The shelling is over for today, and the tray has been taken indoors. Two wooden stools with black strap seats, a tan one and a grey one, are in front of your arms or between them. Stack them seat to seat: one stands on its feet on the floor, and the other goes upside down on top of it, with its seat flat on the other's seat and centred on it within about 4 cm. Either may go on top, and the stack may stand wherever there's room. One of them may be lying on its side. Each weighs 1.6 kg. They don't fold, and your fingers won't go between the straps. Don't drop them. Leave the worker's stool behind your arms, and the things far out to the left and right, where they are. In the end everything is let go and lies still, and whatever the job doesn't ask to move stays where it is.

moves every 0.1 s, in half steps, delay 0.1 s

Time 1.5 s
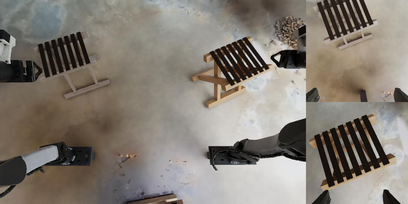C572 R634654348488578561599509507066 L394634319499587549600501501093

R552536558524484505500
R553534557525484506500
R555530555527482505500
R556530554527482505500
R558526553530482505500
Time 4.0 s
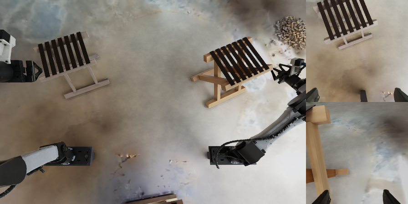C572 R677718371460529587591512539066 L394634319499587549600501501093

R470572459518494502500
R466568458518494502500
R465564456518494499500
R460564452517496501500
R459564451516496499500
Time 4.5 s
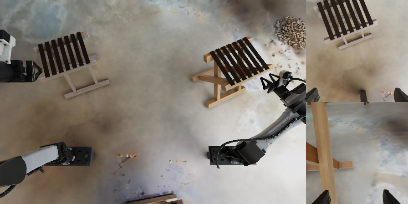C572 R671733363459522588591509540066 L394634319499587549600501501093

R459562448516496499500
R458560449516496499500
R458554449513496499500
R460546455513496499500
R466536461511496500500
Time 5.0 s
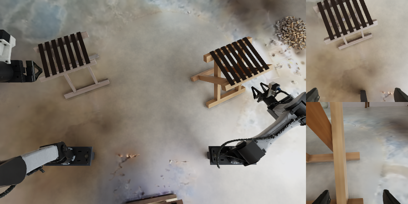C572 R663745354459517590591505540066 L394634319499587549600501501093

R477522472508496500500
R480520475507496502500
R479518478506496503500
R477522475504496504500
R474526472503496506500
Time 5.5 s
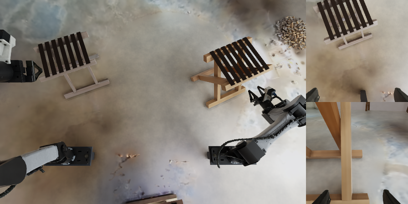C572 R661749350460514591591500540066 L394634319499587549600501501093

R477522475501496507500
R478520477503496506500
R479520478501496507500
R477522478501496507500
R479518481498496507500
